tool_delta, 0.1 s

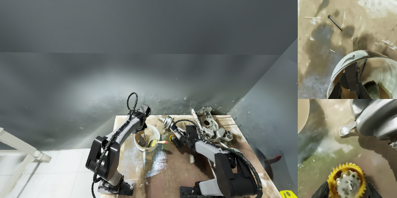R 214 814 377, -39 78 49, 74 -4 67, 52. L -54 730 396, -11 96 25, 88 -3 47, 25. Camera 854, 2 73 68, 100 -3 0

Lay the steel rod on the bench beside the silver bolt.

R520504466500501501501 L490520493496507515501
